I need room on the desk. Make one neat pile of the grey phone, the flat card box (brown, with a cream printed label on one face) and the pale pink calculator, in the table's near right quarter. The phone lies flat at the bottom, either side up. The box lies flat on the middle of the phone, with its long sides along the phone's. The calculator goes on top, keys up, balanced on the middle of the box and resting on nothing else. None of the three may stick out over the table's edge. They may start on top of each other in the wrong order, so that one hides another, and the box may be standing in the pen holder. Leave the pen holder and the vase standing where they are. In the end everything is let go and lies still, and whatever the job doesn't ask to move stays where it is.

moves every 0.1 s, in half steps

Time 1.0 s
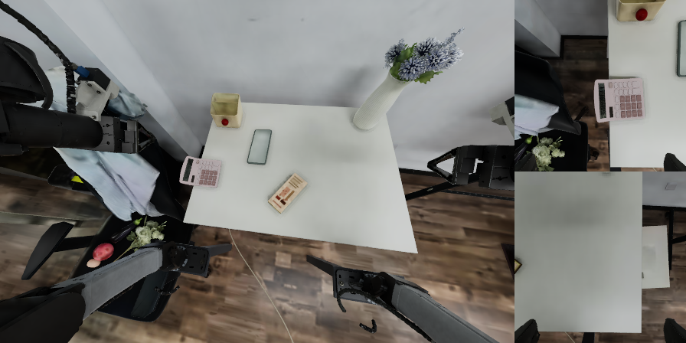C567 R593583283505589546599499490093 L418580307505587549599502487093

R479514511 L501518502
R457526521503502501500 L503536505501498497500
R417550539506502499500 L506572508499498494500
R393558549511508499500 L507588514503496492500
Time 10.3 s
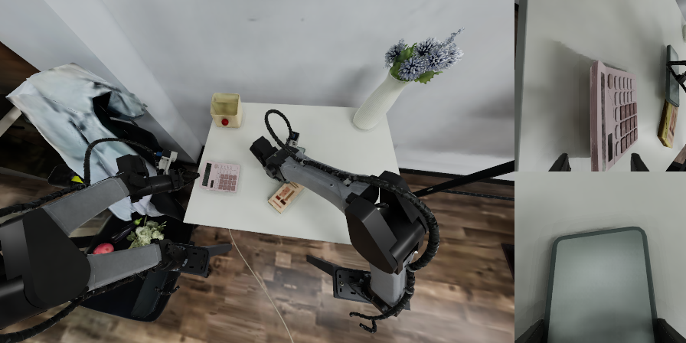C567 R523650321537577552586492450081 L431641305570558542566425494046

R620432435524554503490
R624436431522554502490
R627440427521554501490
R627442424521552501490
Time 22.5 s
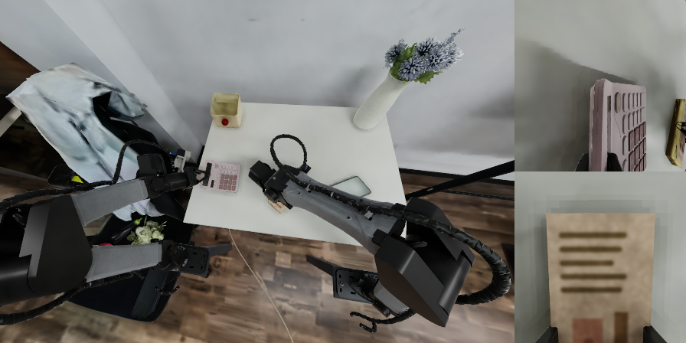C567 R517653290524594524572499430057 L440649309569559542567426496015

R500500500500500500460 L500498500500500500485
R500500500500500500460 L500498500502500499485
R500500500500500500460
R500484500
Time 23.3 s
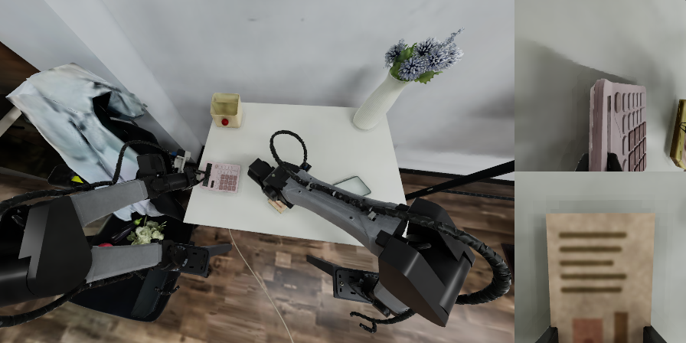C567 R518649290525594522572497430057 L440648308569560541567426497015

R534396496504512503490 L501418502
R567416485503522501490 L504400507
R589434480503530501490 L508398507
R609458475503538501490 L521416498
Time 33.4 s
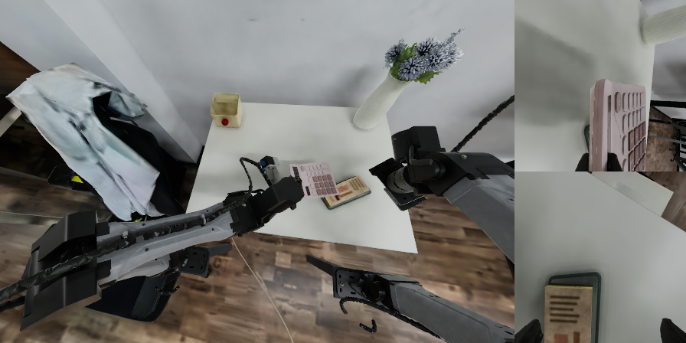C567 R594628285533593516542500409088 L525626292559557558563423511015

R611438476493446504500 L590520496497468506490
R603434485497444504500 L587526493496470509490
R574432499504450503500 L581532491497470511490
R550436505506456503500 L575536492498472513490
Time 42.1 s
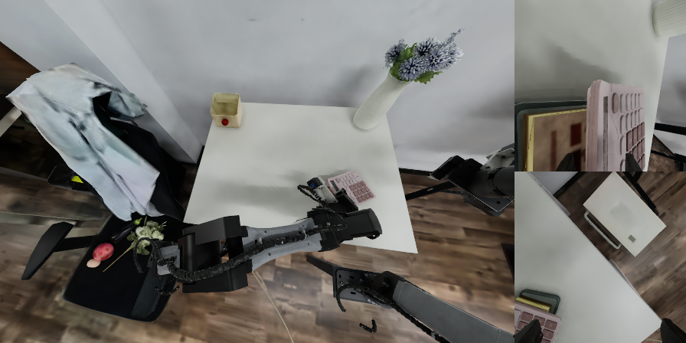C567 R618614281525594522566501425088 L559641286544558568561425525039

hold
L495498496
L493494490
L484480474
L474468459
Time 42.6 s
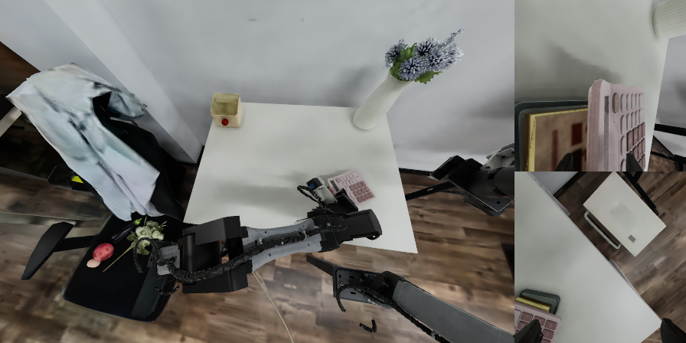C567 R618614281525594522566501425088 L558642285544558569561425525039

L451444445
L436416439
L411390459
L392382480
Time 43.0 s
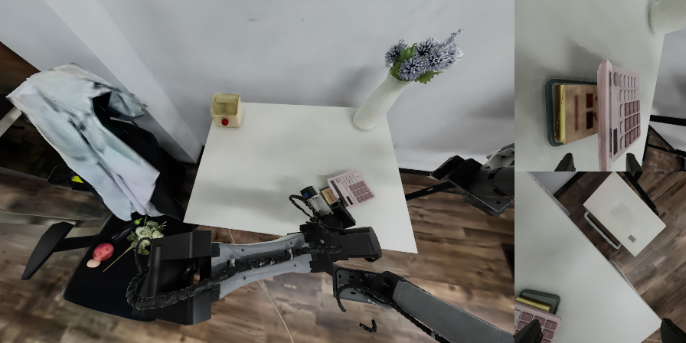C567 R618614281525594522566501425088 L549632276545558568562425524039

L399406497
L416430503
L445464506
L455490505497500508500
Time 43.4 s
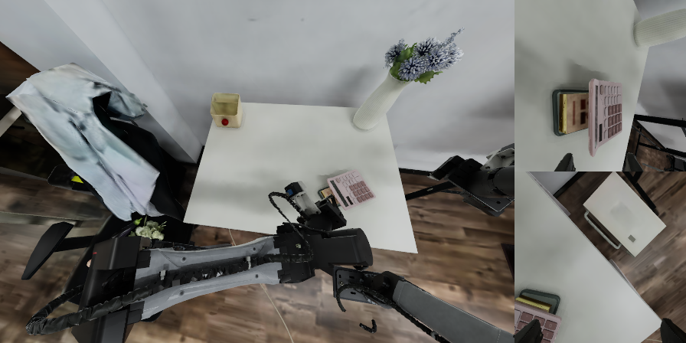C567 R618614281525594522566501425088 L539620276546557568559423524039

L468498503497500508500
L474494502497500508500
L477486503
L479482502
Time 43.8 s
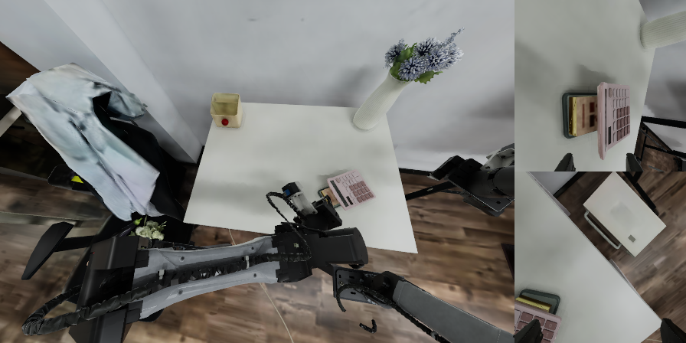C567 R618614281525594522566501425088 L537621276544558568562425524039

L481480503
L483482502
L484484504
L484486504
L484486504
L486486503
L485486501
L485486501
L485486501
L485486501
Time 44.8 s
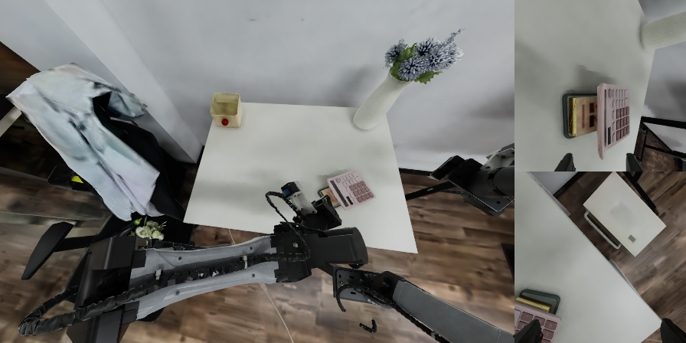C567 R618614281525594522566501425088 L537621276544558568562425525039

L485486501
L488488502
L490494503
L496504500
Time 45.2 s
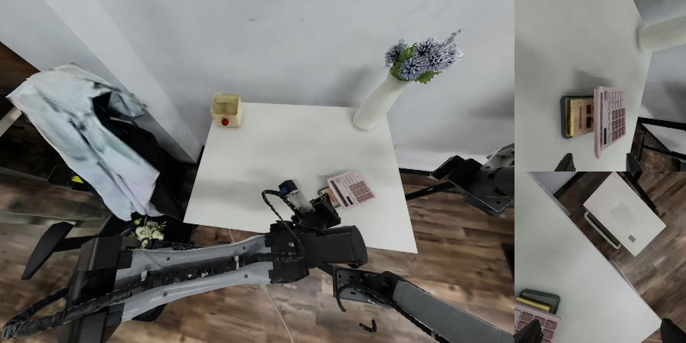C567 R618614281525594522566501425088 L535618277544558569561425525039

L496508497
L498508496
L500508496
L501506497
L501506497
L501506497
L501506497
L501506497
L501506497
L501506497
L501506497
L501504497
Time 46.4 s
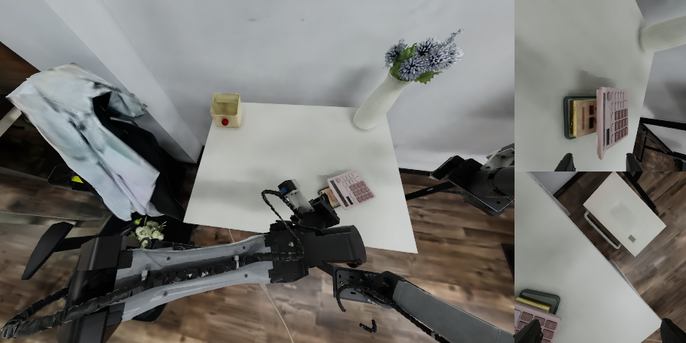C567 R618614281525594522566501425088 L535618277543559568562425525039

L501504497
hold
hold
hold
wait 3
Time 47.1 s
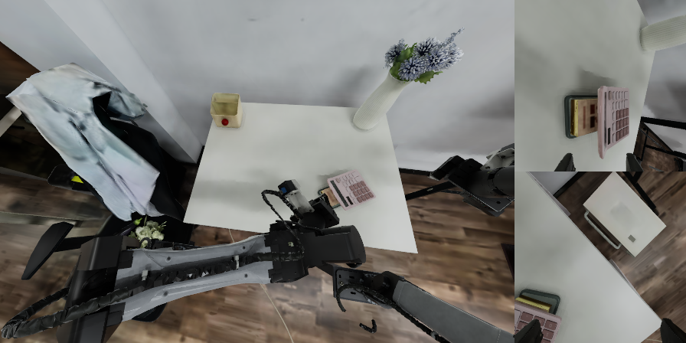C567 R618614281525594522566501425088 L535619276544559568562426525039

done
